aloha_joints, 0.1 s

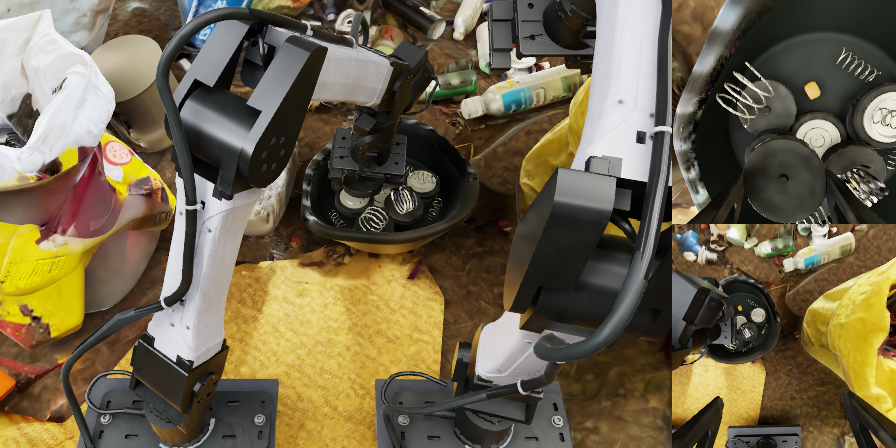R joints -13 77 98 -84 -5 -12, 272 -217 362, 47 -1 -88, 1 -100 1, 92. L joints -34 120 83 -44 -10 -29, 368 -46 74, 25 4 -97, -7 -100 -6, 61. Camera -250 -2 754, 62 0 -79, 0 -100 1
[-0.600, 2.087, 1.457, -0.766, -0.168, -0.505, 0.66, -0.227, 1.347, 1.717, -1.474, -0.093, -0.217, 1.00]

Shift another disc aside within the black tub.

[-0.629, 2.015, 1.409, -0.750, -0.275, -0.786, 0.60, -0.227, 1.347, 1.717, -1.474, -0.093, -0.217, 1.00]
